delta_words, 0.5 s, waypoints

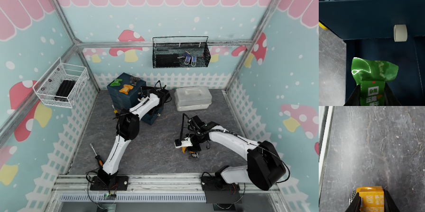R 155 788 307, -42 90 -9, -19 1 98, 30. L -89 764 580, -49 81 33, 56 0 83, 30. Camera 859, 0 78 63, 100 0 0

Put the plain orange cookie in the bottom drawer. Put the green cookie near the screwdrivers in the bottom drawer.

R right 0 close 30 L down 61 away 4 tipnear 6 cw 1 tipright 7 close 30
